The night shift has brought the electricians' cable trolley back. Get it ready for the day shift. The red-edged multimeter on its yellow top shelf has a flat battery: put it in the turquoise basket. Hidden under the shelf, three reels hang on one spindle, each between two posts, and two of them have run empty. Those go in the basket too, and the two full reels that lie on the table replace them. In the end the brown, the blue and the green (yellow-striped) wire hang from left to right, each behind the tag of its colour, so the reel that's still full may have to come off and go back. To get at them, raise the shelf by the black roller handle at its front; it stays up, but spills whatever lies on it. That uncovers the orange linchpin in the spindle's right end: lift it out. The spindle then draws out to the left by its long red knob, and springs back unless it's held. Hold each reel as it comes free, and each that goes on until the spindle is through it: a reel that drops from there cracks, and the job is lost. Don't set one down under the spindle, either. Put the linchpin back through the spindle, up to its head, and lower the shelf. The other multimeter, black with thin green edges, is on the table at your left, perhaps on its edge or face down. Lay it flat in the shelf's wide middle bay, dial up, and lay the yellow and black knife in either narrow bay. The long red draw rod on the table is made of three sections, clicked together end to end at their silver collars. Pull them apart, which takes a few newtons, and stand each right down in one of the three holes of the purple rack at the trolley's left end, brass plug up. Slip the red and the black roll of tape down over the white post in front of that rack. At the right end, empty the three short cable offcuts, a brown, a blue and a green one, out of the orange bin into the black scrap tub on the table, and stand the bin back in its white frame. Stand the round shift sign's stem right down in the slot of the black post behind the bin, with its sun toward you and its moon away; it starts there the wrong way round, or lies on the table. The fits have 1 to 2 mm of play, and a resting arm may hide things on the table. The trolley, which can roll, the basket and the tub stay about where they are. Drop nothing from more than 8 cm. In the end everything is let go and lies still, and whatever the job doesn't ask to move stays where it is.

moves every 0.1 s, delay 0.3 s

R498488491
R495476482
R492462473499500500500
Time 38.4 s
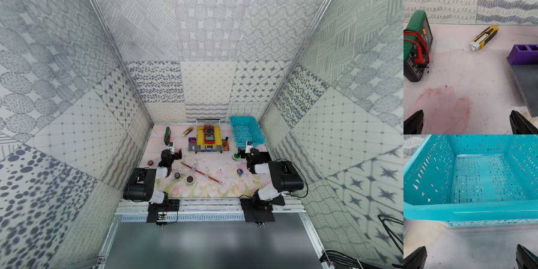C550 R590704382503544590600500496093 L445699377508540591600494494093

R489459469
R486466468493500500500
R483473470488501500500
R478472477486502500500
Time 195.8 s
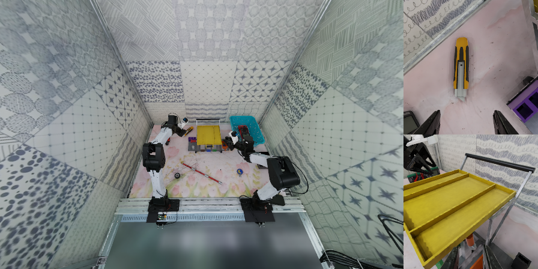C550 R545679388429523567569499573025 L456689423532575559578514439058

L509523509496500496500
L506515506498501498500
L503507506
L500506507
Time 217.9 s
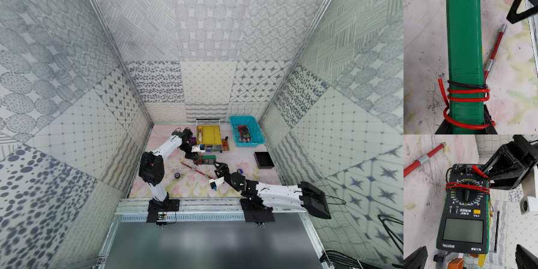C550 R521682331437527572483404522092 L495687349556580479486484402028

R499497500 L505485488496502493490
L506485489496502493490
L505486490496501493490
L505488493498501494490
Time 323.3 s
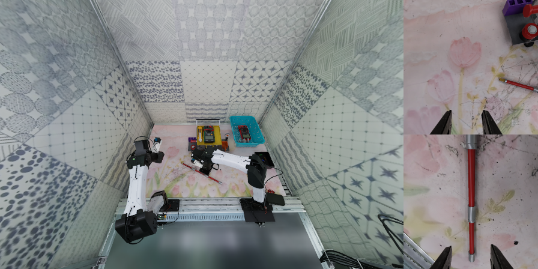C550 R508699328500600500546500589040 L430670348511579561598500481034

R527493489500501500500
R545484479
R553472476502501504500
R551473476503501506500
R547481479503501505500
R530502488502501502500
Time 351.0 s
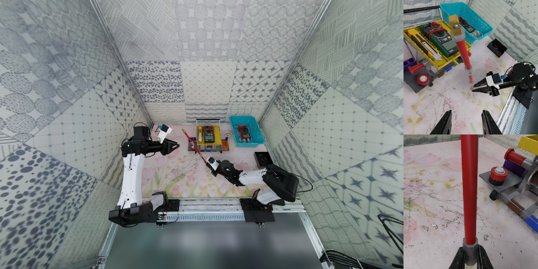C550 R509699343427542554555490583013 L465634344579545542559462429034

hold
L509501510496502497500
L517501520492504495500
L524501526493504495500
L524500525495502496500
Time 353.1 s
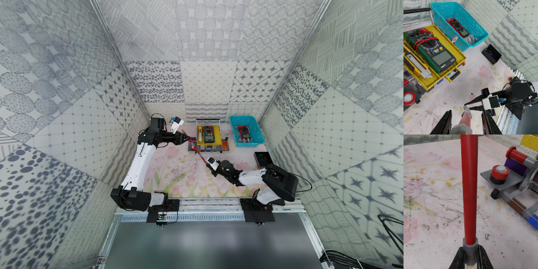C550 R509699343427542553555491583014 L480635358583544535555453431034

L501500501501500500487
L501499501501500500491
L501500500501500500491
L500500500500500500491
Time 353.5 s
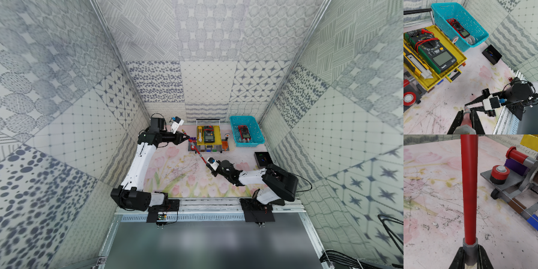C550 R509699343427542553555491583014 L480635358582544535555453431010

hold
hold
hold
hold
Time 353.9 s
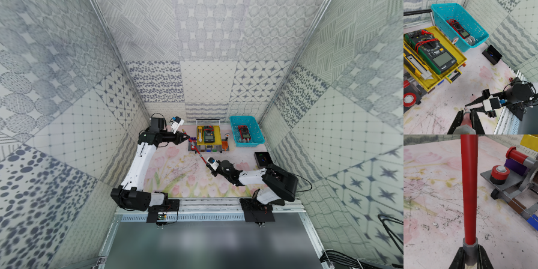C550 R509699343427542553555491583014 L480635358582544536555453431010

R500500500500501500523
R501500501500501500523
R501501501500501500519
R501503499
R502505499
R502505499
R496495500
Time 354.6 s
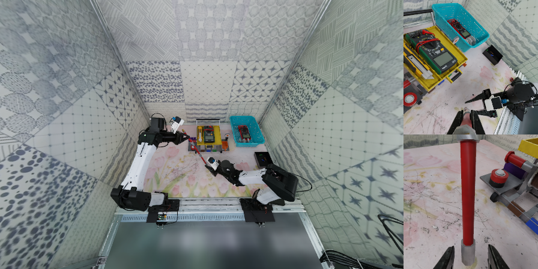C550 R508698344426540554555490583035 L480635358582544536555454431010

R490485502498500499500
R483473505
R480462507
R481462507
R484467505
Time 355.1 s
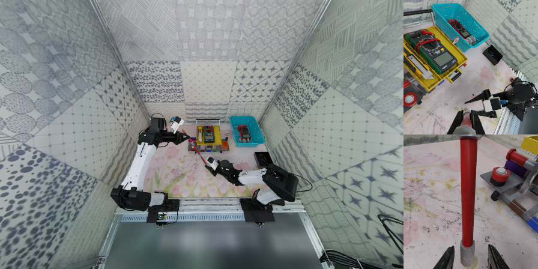C550 R507697344427542553555490583035 L480635358582544536555454431010

R485470505498500498500
R485470505498500498500
R486469505
R486469504
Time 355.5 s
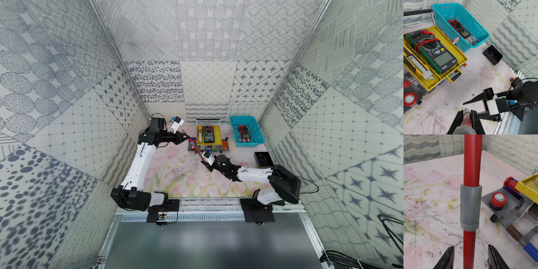C550 R499684347425539554555490583035 L480635358582544536555454431010

R492481501498500498500
R497491499497500498500
R501501498497501497500
R501500498
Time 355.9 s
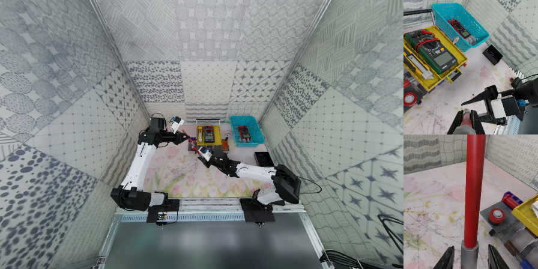C550 R494673350425538554555490583035 L480635358582544536555454431010

R499496499
R498494499
R498493499
R499495500
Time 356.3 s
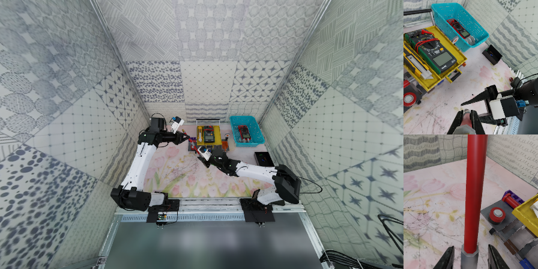C550 R495675349427542553555490583035 L480635358582544535555453431010

R500497500
R500497500
R500497500
R500496500
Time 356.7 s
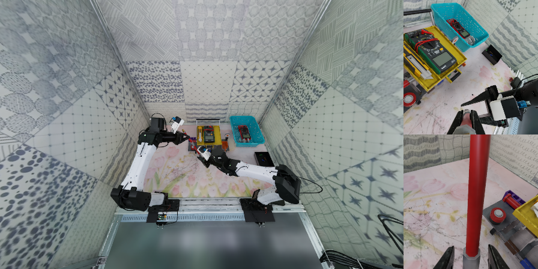C550 R494675349427543553555491583035 L480635358582544535555453431010

R500497500
R500497500
R500497500
hold
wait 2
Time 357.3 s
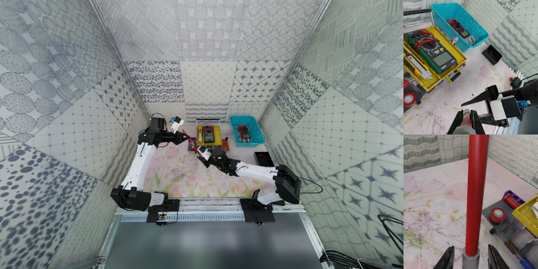C550 R494674349427542553555491583035 L480635358582544535555453431010

hold
hold
R500500500500499500464
R500500500500499500464
R500500500500499500485
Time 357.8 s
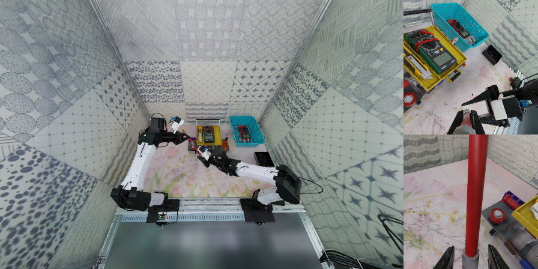C550 R494674349427542553555491583035 L480635358582544535555453431010

R498500498501498500487
R498500498501498500487
R498500498501498500487
R498500498
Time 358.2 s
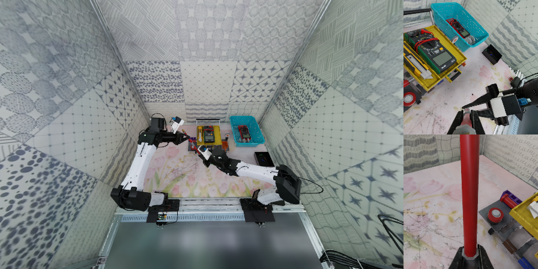C550 R495674350427542554556491582014 L480635358582544535555453431010

R498500498
R499500498
R499500498
R499500498
R498500498
R498500498
R499500498
R499500498
R498500498
R499500498
R499500498
R499500498
R499503498499499500490 L501496501503500500491
R500506497499499499490 L501493500505500501491
R500506497 L500493501505499501491
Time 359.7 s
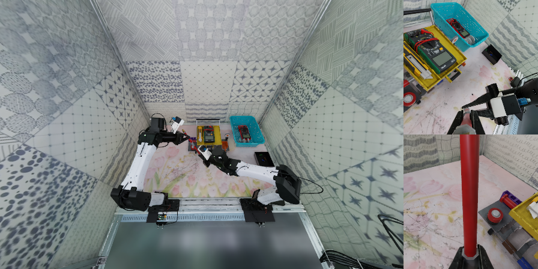C550 R495674350427542554556491582014 L480635358582544535555453431010

R502508498498500498490 L500490501507499501491
R503510499497500497490 L500487501509498501491
R503511499497500497490 L500487501509498501491
R504514498497500496490 L500485501511498501491
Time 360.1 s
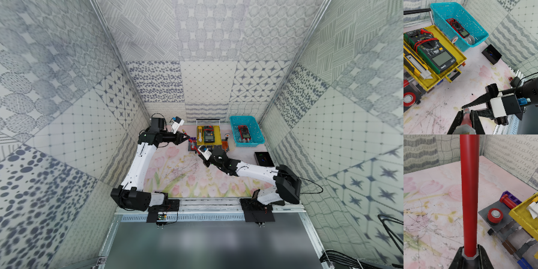C550 R495674350427541555556491582014 L480635358582544535555453430010

R505518497495501495490 L500484502512498501491
R505519497495501494490 L500485502511499501491
R506520497494501494490 L500487503510499501491
R506521496494501494490 L500488503509499501491
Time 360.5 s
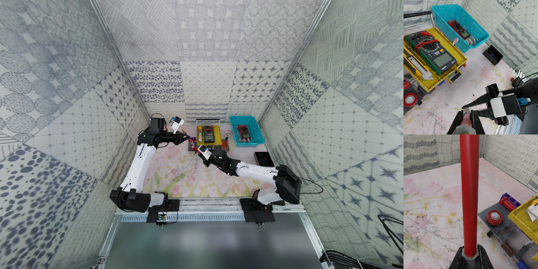C550 R495673350426540555556490582014 L480633357582544537556456429010

R506521496494501494490 L500488503509499501491
R506521496494501494490 L500488503509499501491
R506521496494501494490 L500488503509499501491
R506521496494501494490 L500489503509499500491
R506521496494501494490 L500489504508499500491
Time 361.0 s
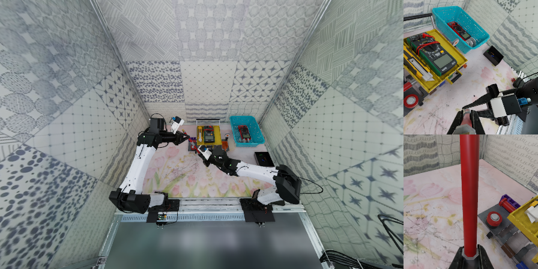C550 R495672350426539555556490582014 L480633357581544538556457429010

R506521496494501494490 L499490504507499500491
R506521496494501494490 L499491504506500499491
R506521496495500493490 L499491504505500499491
R504517496496500494490 L500493502504501499491
